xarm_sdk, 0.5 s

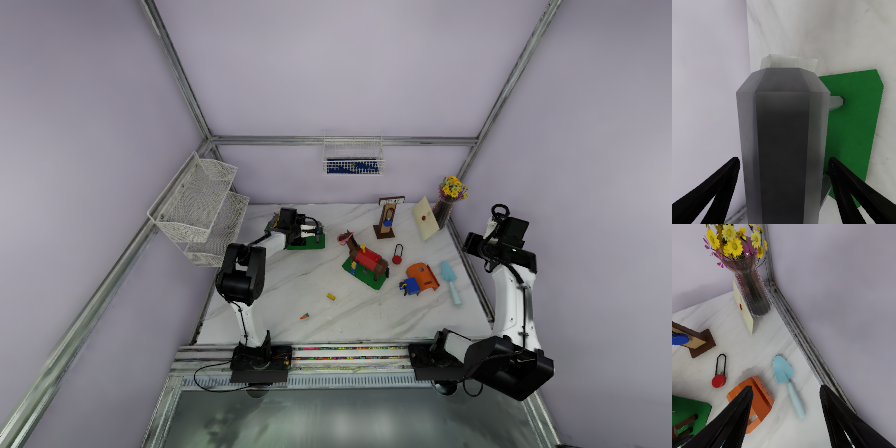R 291 -442 264, 63 -31 -71, -44 -90 0, 66. L 500 195 100, 69 -25 -68, -70 -1 -71, 90. Camera -125 63 892, 63 -2 -77, -1 -100 1
right.set_servo_cartesian([291.0, -442.4, 264.1, -179.7, -44.5, -26.6])
right.set_gripper_position(591)
left.set_servo_cartesian([500.2, 194.5, 100.0, -133.7, -10.8, -100.1])
left.set_gripper_position(811)

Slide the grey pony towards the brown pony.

right.set_servo_cartesian([291.0, -442.3, 264.3, -179.6, -44.7, -26.6])
right.set_gripper_position(599)
left.set_servo_cartesian([500.7, 194.4, 100.0, -133.1, -10.7, -100.2])
left.set_gripper_position(276)
